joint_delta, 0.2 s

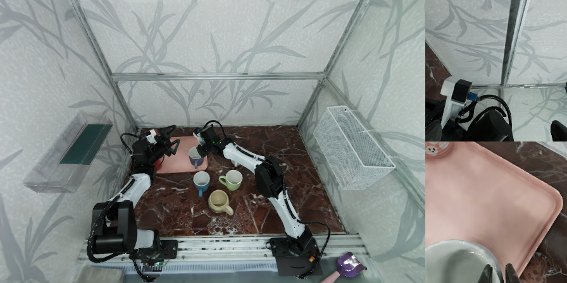R joints 41 137 119 -27 0 1, 477 111 106, 52 45 -73, 64 -77 -2, 10. L joints 3 79 44 36 35 -91, 418 217 289, 82 -57 1, 0 1 100, 96. Camera -128 51 889, 64 -1 -77, -2 -100 0

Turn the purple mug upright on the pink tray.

R498521499510492503490 L500500500500500500501
